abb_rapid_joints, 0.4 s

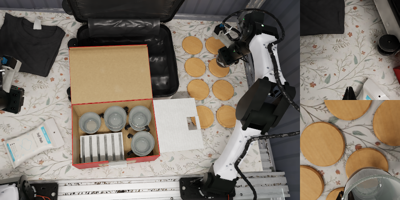R joints -14 129 116 -67 -11 -42, 473 -391 101, 23 15 -96, 48 -87 -2, 7. L joints 7 66 56 -48 12 19, 292 306 182, 54 -15 -83, -26 -97 1, 0. Camera 1 7 886, 35 -13 -93, -4 -99 12
T_ROB_R: MoveAbsJ [-13.6,128.5,115.6,-66.5,-11.0,-41.9], vmax, fine, tool0;
T_ROB_R: g_MoveTo 6.8;
T_ROB_L: MoveAbsJ [7.0,66.0,55.7,-48.0,12.4,18.7], vmax, fine, tool0;
T_ROB_L: g_MoveTo 0.0;

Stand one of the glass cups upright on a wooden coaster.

T_ROB_R: MoveAbsJ [-14.6,128.2,113.1,-63.1,-11.6,-43.1], vmax, fine, tool0;
T_ROB_R: g_MoveTo 0.0;
